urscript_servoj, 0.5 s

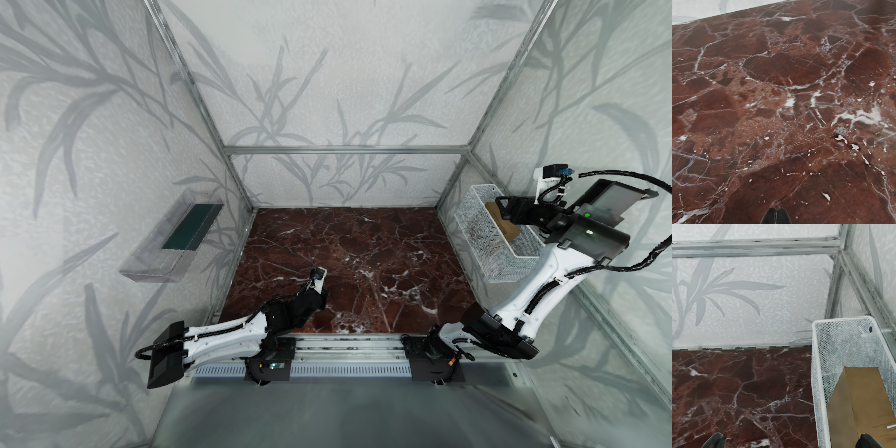R joints -45 83 123 -70 -40 -20, 293 -451 489, 92 -2 -39, -3 -100 -1, 60. L joints -66 48 22 -7 -37 -21, 198 98 152, 81 -38 -44, -43 -90 0, 0. Camera -116 47 878, 64 0 -77, 0 -100 -1
servoj([-0.7877, 1.4410, 2.1467, -1.2234, -0.6952, -0.3416]) # right
rq_move(87) # right
servoj([-1.1468, 0.8409, 0.3922, -0.1187, -0.6394, -0.3590]) # left
rq_move(255) # left

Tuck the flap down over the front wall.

halt
